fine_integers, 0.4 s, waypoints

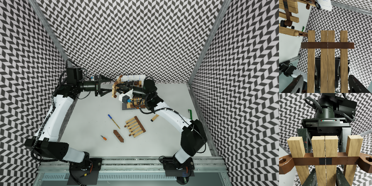R 319 73 411, 18 97 13, 33 -19 93, 25. L 339 112 409, 30 -91 -29, 33 -19 93, 64. Camera -113 -59 887, 63 1 -77, 0 -100 -1
31908,7259,41143,-5334,-19098,-22574,2463,33877,11197,40894,17925,5282,461,6394

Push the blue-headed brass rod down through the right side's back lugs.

30789,-4050,43402,-5244,-18064,-19893,0,35919,15977,28660,22326,9695,1233,4056
